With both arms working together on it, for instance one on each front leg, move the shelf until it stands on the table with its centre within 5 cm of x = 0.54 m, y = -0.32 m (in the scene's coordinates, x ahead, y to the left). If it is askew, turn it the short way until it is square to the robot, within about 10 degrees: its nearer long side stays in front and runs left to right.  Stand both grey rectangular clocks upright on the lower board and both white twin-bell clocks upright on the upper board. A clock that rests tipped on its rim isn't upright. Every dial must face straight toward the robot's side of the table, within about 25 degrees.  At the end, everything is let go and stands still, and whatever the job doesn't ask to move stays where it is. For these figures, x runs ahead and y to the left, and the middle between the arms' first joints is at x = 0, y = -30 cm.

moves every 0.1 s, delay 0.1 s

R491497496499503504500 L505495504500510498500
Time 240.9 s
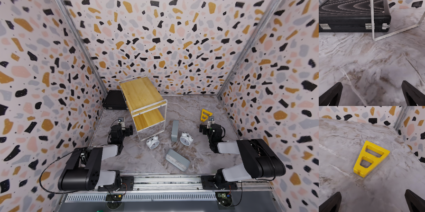C550 R600683359523542588596478485093 L437685355492550586600504507093

R481494492498505509500 L509491508499519496500
R463478492501505513494 L506476517502528495490
R453463494505506515494 L506461525506534494490
R445454495508504515493 L503450529509538493486
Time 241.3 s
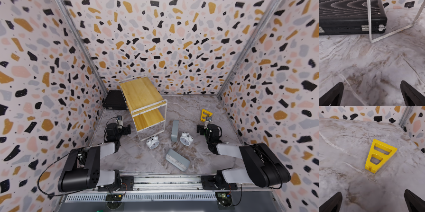C550 R590680357519545588598485487089 L435682358505550586600500495087

R443454493507503514500 L503448528509541492491
R443459488506501511494 L504452526508542491487
R441460486506499509495 L506454524508542490491
R439464481506497506493 L509456522509541490492
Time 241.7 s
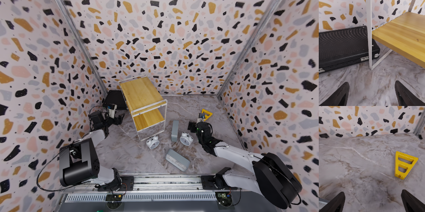C550 R567665355507539592600499493081 L429663372534539586593498464070

R437466479507495504500 L510458521510539490500
R437469476507493502494 L510465518509534491500
R436473475507492501500 L510472515508530491500
R435478474506491500494 L509482509506523493500
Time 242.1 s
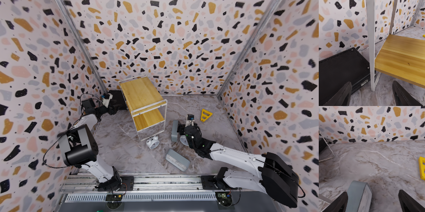C550 R542656347492533594600504508073 L428649383563527573576499435065

R433480473506491499500 L507488506504517494500
R432480472506491500494 L506494500502511495500
R431479471506490501500 L504497499501506497500
R431480471506490501500 L503499497500504497500
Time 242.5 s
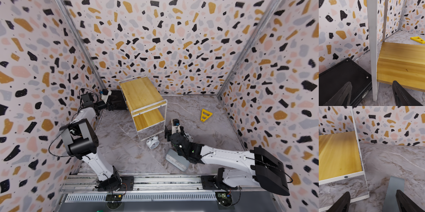C550 R515651335474529592596501526065 L429645387573521565566500425065

R430480471507490501500 L503499498500503498500
R429481473507491502500 L503499498500503498500
R428481474508491502500 L502500498500503498500
R435483481507493503500 L502500498500503498500
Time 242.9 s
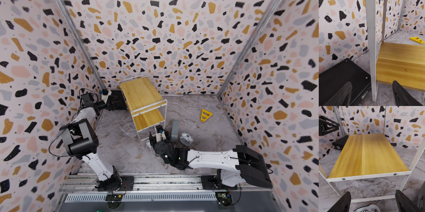C550 R491649324461525589591500540065 L429645387573521565566500425065

R442484486507495503500 L502499498500503498500
R456487493506498502500 L502499498500503498500
R466488497505499502500 L502499499500503498500
R481490499503501502500 L502499499500503498500
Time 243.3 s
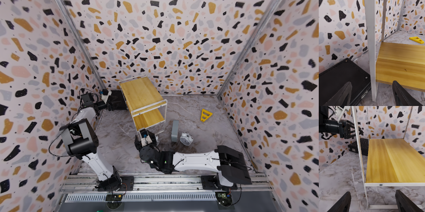C550 R475647320455521587589498546065 L429646387574521564566500425065

R490492500502501502500 L502499499500503498500
R496493500502502502500 L502499499500503498500
R497494500 L502499499500503498500
R497494500 L502499499500503498500
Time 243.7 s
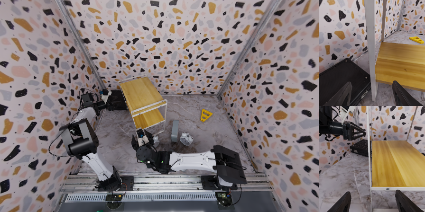C550 R473646320455520587589498546065 L429646387574521564566500425065

R497494499 L502499499500503498500
R497494499 L502499499500503498500
R497495499 L502499499500503498500
R497496500 L502499499500503498500
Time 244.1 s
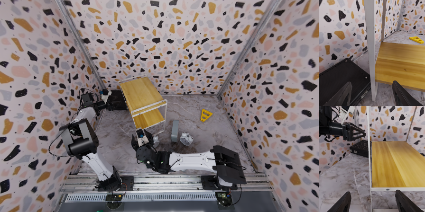C550 R473646320455519587589498546065 L429645387574521564566500425065

R497496500 L502500499500503498500
R497496500 L502500499500503498500
R498496500 L501500499500502498500
R498496500 L502499499500502498500
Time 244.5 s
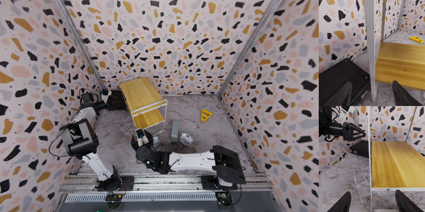C550 R472646320456519588589498545065 L429646387574521564566500424065

R498496500 L502499499500502498500
R498496500 L502499499500503498500
R498496500 L501499499500502498500
R498496499 L501499499500502498500
R499498499 L502499500500502498500
L502499500500502498500
L501499499500502498500
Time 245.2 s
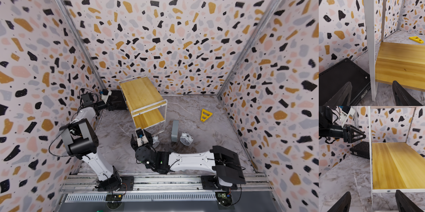C550 R472645320456518588589499545065 L429646387574521564566500424065

L501499499500502498500
R493503509500499499491 L507502509500501498491
R485505517500498497491 L514504519500500498491
R482506525499498498487 L519505525501501498488
R484506530499499498492 L525507526500501499492
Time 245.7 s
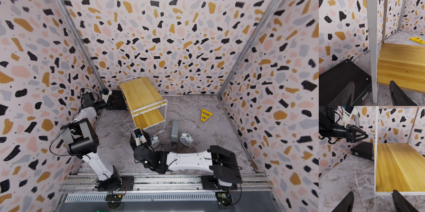C550 R468645323455518588589498546052 L432646390574520564565500424053

R490504528499500499495 L522505521500502499495
R492502522 L517500517
R497500512499500499500 L508496509
R501499505 L504496503501501499500
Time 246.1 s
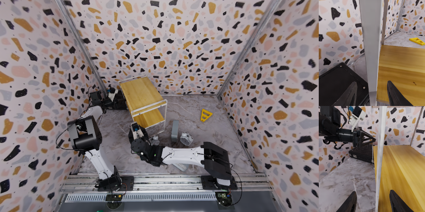C550 R465645330457517588590499544048 L438648395575521562564499423048

R503501503 L501498501
R503502503 L501498501
R503502503 L501498501
R503502503 L501498501
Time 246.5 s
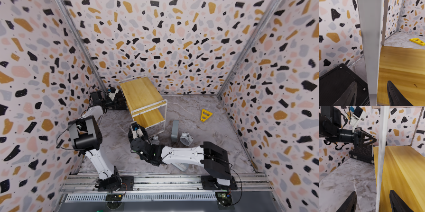C550 R465645330457517588590499544048 L438648395575520562564499423048

R503502503
R503502503 L501498501
R503502503
R503502503
R503501503
R503500503
R502499502
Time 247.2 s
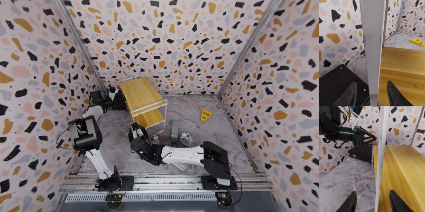C550 R465646330457519588590498544048 L438648395576520562563499423048

R501498500
R501498500
R501498500
R501497500
R501497500
R501497500
R501497500
R501497500
R501497500500500502494 L500500500500500500494
R501497500500500502494 L500500500500500500494
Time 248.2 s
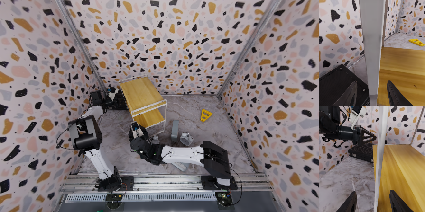C550 R465646330457519588590498544046 L438648395576519562563499422047

R502497500500500502489 L500500500500500500489
R502497500500500502489 L500500500500500500489
R502497500500500502489 L500500500500500500489
R502497500500500502489 L500500500500500500489
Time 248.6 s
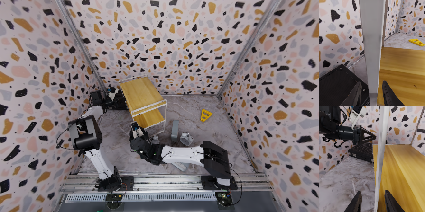C550 R465646330457519588589498545030 L438648395576519562563499422031

R502497501500500502489 L500500500500500500489
R502497501500500502489 L500500500500500500489
R502496501500501502489 L500500500500500500489
R501495500500501502491 L500500500500500500490
